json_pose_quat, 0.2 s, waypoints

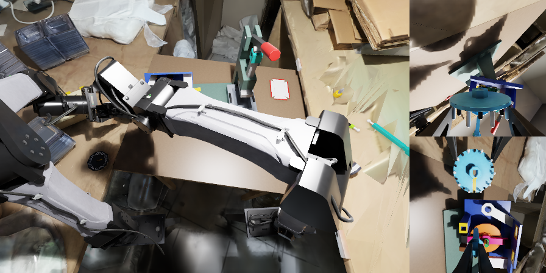R 330 147 180, 65 24 -73, 74 4 67, 8. L 385 278 110, 38 -77 -51, 82 3 57, 65. Camera 32 10 599, 41 -4 -91, -6 -100 1
{"right": {"position": [0.330, 0.147, 0.180], "rotation": [0.178, 0.611, 0.700, 0.324], "gripper": 0.008}, "left": {"position": [0.385, 0.278, 0.110], "rotation": [0.484, 0.691, 0.528, -0.097], "gripper": 0.065}}

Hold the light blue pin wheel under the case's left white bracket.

{"right": {"position": [0.339, 0.161, 0.193], "rotation": [0.180, 0.605, 0.691, 0.353], "gripper": 0.000}, "left": {"position": [0.399, 0.270, 0.104], "rotation": [0.528, 0.675, 0.507, -0.095], "gripper": 0.024}}
